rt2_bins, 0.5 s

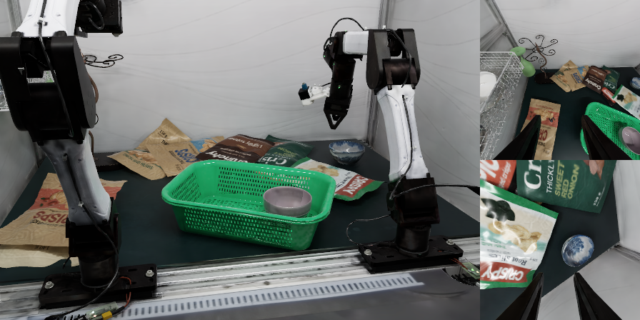R 478 -323 165, 29 -5 -96, 83 -48 28, 42. L 277 293 440, 85 -4 -52, -5 -100 0, 56. Camera -674 168 507, 92 -16 -36, -17 -98 0

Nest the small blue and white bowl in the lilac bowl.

0 135 105 100 130 127 128 135 128 128 128 128 128 128 93
